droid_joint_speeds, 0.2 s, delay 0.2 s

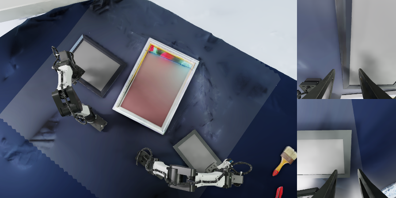R joints -59 109 77 -58 0 -44, 182 -526 64, 1 0 -100, -25 -97 0, 46. L joints 55 89 53 -53 0 -37, 145 436 60, 1 1 -100, 100 3 1, 55. Camera 116 -121 1474, 13 10 -99, 60 -80 0

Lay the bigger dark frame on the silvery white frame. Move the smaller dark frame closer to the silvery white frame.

[0.00, 0.00, 0.00, -0.01, 0.00, 0.00, 0.51, 0.00, 0.00, -0.01, 0.00, 0.00, 0.01, 0.41]
